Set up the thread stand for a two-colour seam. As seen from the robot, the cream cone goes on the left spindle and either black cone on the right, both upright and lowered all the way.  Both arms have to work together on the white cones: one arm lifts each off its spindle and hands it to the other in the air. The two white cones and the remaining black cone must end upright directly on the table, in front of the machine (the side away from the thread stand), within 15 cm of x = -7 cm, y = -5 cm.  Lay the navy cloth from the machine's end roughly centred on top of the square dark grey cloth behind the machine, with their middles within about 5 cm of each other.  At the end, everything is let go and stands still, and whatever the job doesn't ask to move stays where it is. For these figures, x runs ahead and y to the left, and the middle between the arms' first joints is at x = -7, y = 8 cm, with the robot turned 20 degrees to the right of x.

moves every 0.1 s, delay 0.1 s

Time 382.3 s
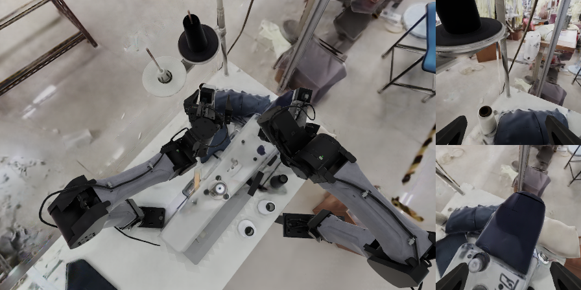C575 R546659310515574566596506472091 L494670334523522595597500477091

R520504511497517494500 L493540503498512502500
R521505510497517494500 L492539503499513502500
R522505509497517494500 L491537504499513502500
R522504509497517494500 L490536504499513501500
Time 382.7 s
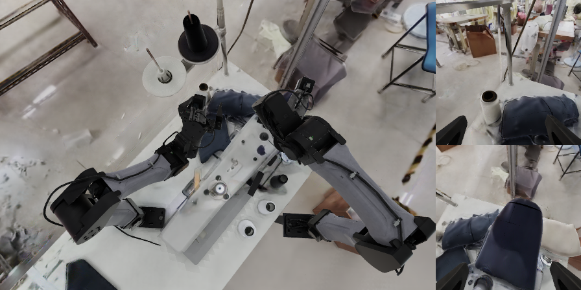C575 R547659315522575563592506460091 L488682335527526593596500472091

R521504509496517493500 L490534504500513501500
R521504507496516493500 L491531504500513501500
R520505501496512493500 L497520502501512500500
R520505498496511493500 L499514502502511500500
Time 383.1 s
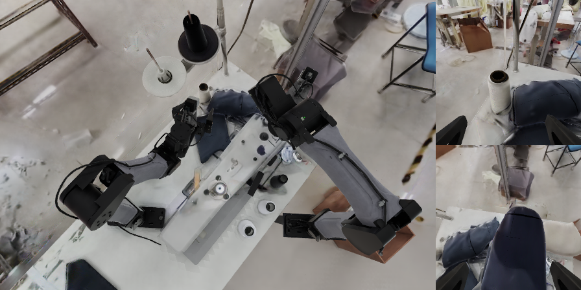C575 R548659322530575559585508447091 L481696337533530590594500466091

R519504497496510492500 L500511501502510500500
R518503499496509492500 L497514501501509501500
R518504498495508492500 L497515501500509502500
R518504496495507492500 L499512500501508502500
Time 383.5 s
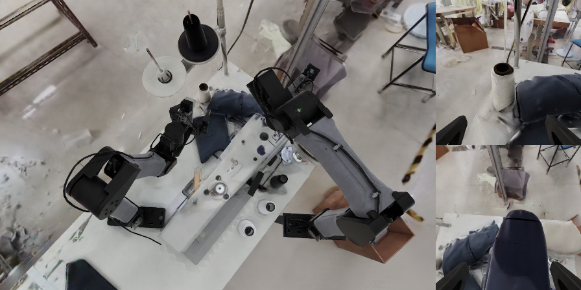C575 R549659324534575557581508442091 L478700338537529588592499462091

R517503495495506492500 L500511499501508502500
R517504493495506492500 L500510498501507502500
R517505493495505492500 L499510499500507502500
R517505493495505492500 L499510499500506502500
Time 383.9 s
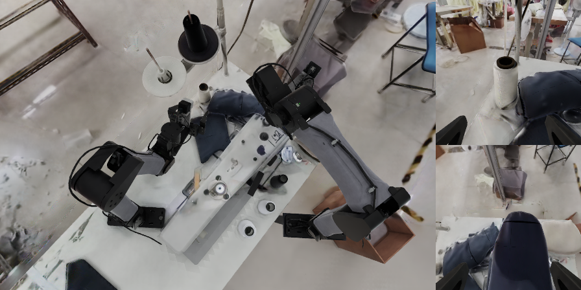C575 R550659325535575556579508440091 L477702338539529587591499459091

R516504494495505492500 L499511499500506502500
R515504494495505492500 L500510498499506502500
R515504493496504492500 L501508498499505502500
R516504491495503492500 L503505498500505502500
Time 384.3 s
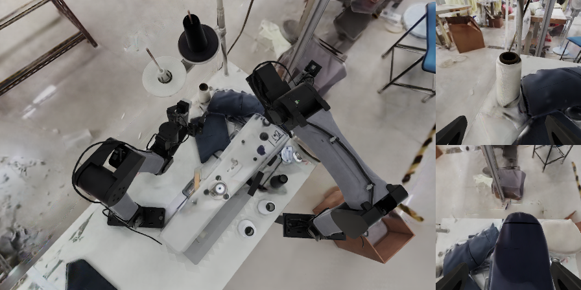C575 R550659326536576555578508438091 L476704339540529587591499458091

R516504491495503491500 L503505498500505502500
R516504491495503491500 L503505498500505502500
R514504492496502492500 L502506498500504503500
R510504493496502494500 L502505498499503502500
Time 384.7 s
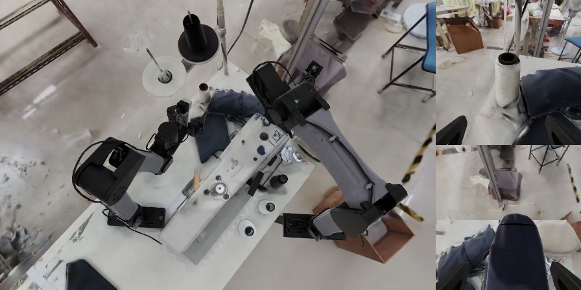C575 R552659325539575553577505437091 L476704339542528586590499457091

R506503495497501496500 L501503498
R503503496498500498500 L500502499
R501502498 L499502499
hold
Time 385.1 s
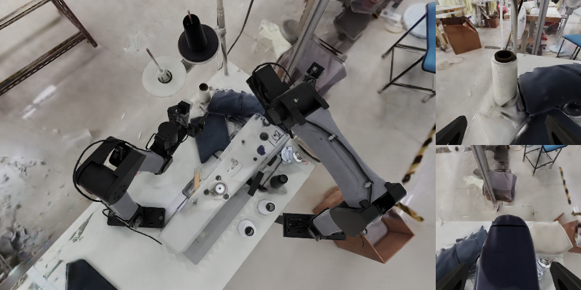C575 R554660324543574551576500435091 L477705338544529585589500454091

hold
hold
hold
hold
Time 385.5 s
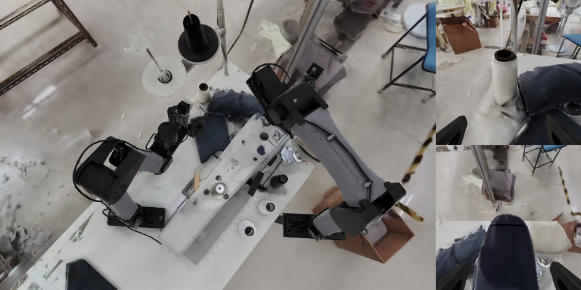C575 R554661324544575550576499435091 L477705338544529585589500454091

R499498501
R499498501
R499498501
R499498501
R499498501
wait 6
R501503501498500502500 L502502504
R503508504496500504500 L503504509
R505517508491499508500 L508507520
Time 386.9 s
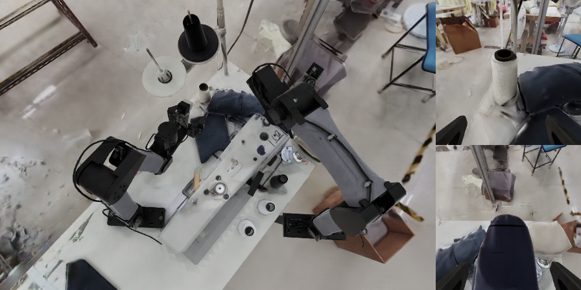C575 R555661324543575550576499435091 L477705338544530585589500454091

R504526512488498511500 L513509531
R500534511487497511500 L517506538
R495538510488496509500 L516504535
R491540507489495507500 L514503530
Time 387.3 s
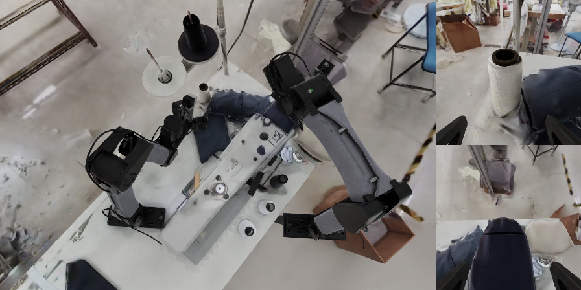C575 R559664327538581544575501434091 L480709346543530585589500455091

R490534506491496505500 L510502520
R490530505494497504500 L509502517
R491527505496498503500 L509502516
R492527504496498502500 L509501518
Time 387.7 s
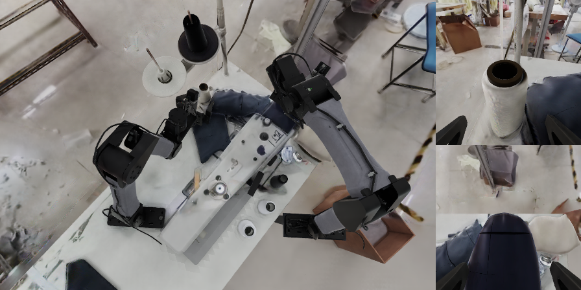C575 R559671327533585541577501436091 L483710352543530585589500455091

R493523504496499502500 L508501516
R494518504497499502500 L506502512
R494519503497499501500 L506502511
R494521502497499501500 L506502510
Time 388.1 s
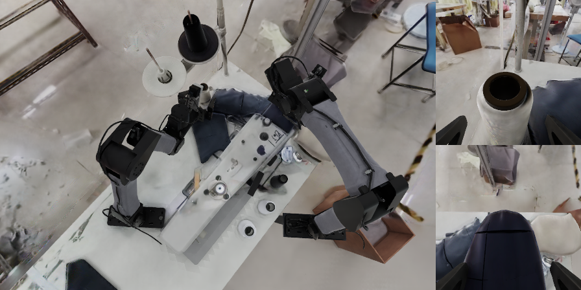C575 R558674328532586541577501436091 L484710355543530585590500455091

R495522501496499501500 L507502511
R495521499496499501500 L506502510
R496518498496499500500 L506502508
R496516497495499500500 L504501506
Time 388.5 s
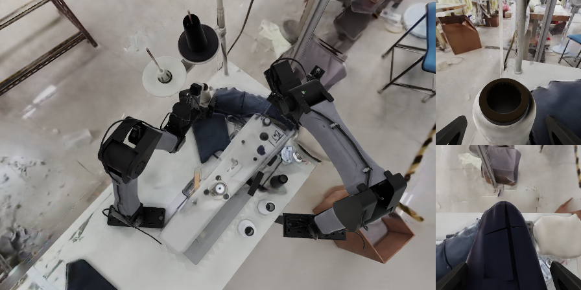C575 R558677329532585542577503436091 L485710357543530585590500456091

R497514496495499500500 L504501505
R497513496494499500500 L504501505
R497513495494499500500 L504501505
R497513495494499500500 L503501504
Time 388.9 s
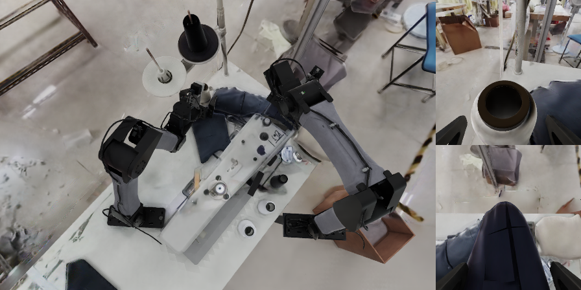C575 R558677330531585542577504436091 L485710358543530585590500455092

R497513495494499500500 L502501502
R497513496495499500500
R497512496495499500500
R498512496495499500500
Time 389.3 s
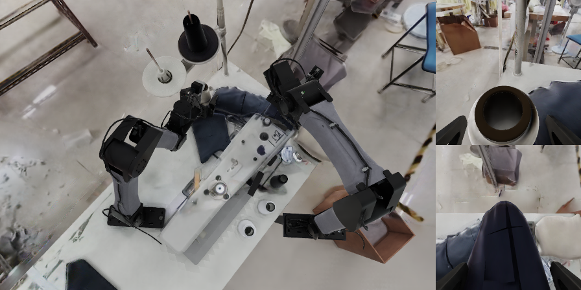C575 R558678330531585542577503436091 L486710358543530585589499455092

R499511496495499500500
R499509495496499499500
R499508495496499499500
R500508495496499499500
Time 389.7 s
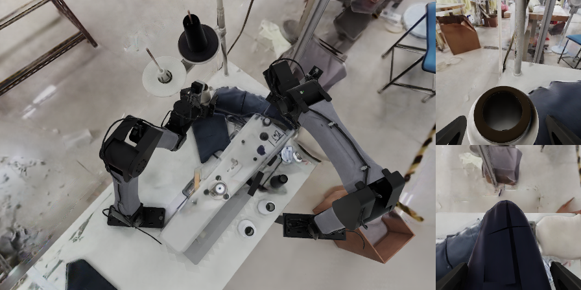C575 R557678330531585542577503436091 L486710358543530585589499455092

R501508495496500499500
R501508495496500499500
R501507495496500499500
R501507495496500499500
R501507495496500499500
R500507495496500499500
R501507495496500499500
R501506494496500499500
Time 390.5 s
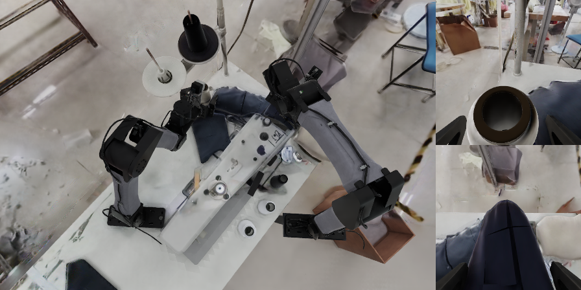C575 R557679330531585542577503436091 L486710358543530585589500455092

R501506494496500499500
R501506494496500499500
R501506494496500499500
R501505494496500499500
R501505494496500499500
R502505494496500499500
R502505494496500499500
R502505494496500499500
R501505494496499499500
R501505494496499499460 L500500500500500500460
